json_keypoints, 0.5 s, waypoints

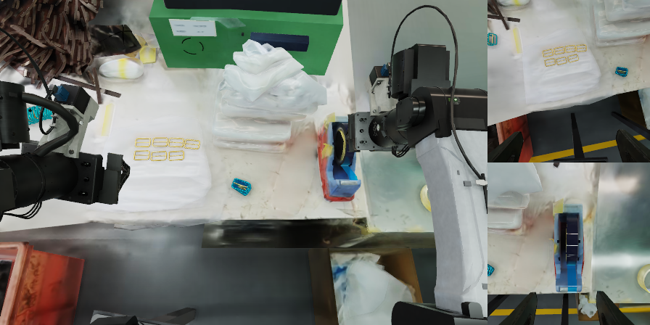R 445 -183 216, 36 5 -93, 16 -99 0, 59. L 272 266 309, 47 -2 -88, -2 -100 1, 91. Camera 133 12 743, 39 6 -92, 15 -99 0
{"right": {"points": [402.3, -189.2, 327.6, 439.1, -143.8, 215.5, 451.6, -221.8, 215.9]}, "left": {"points": [214.7, 268.5, 414.8, 270.3, 210.8, 309.6, 272.8, 322.0, 308.8]}}

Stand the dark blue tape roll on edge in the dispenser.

{"done": true}
